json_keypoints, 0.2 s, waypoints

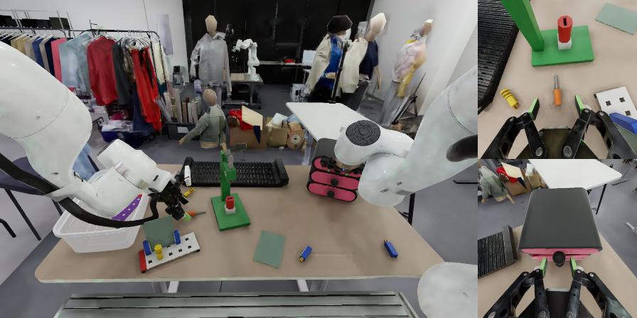R 557 -389 153, 64 -29 -71, -41 -91 0, 52. L 470 173 27, 16 -54 -83, -96 -28 0, 83. Camera -118 11 589, 86 -3 -50, -2 -100 2
{"right": {"points": [480.1, -354.1, 239.1, 571.6, -356.0, 153.5, 541.8, -421.7, 153.4]}, "left": {"points": [451.4, 237.5, 126.3, 420.4, 158.3, 27.0, 519.8, 187.0, 27.0]}}

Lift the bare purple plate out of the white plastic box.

{"right": {"points": [460.7, -339.5, 265.2, 542.2, -341.7, 170.2, 511.8, -406.8, 172.7]}, "left": {"points": [440.6, 261.4, 174.8, 412.0, 185.5, 72.4, 509.4, 220.2, 71.7]}}
